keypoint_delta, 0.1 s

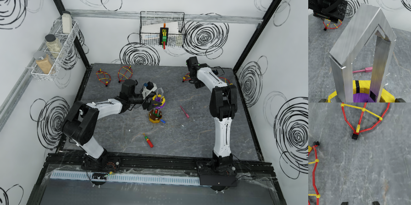R 317 814 691, 46 80 39, 27 29 -92, 25. L 31 741 510, 94 29 19, 23 -11 -97, 66. Camera 930, 1 84 55, 100 -1 0

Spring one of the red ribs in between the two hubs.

R512530520551470486534474494 L503472504494485542515467465
